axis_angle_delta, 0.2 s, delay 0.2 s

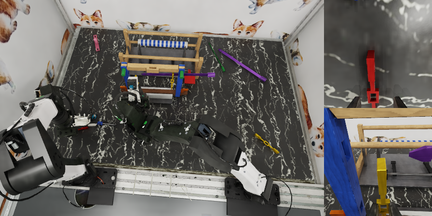R 349 160 122, 98 7 -19, 8 -100 3, 13. L 175 416 24, -3 8 -100, -95 -31 1, 37. Camera -33 35 801, 40 3 -92, 8 -100 1

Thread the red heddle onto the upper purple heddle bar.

right position: 0.8 -0.3 1.4; rotation: 0.90 -0.28 0.33 1.9; gripper: 0.0
left position: 0.3 0.3 -0.9; rotation: -0.32 -0.95 -0.07 0.2; gripper: 3.9
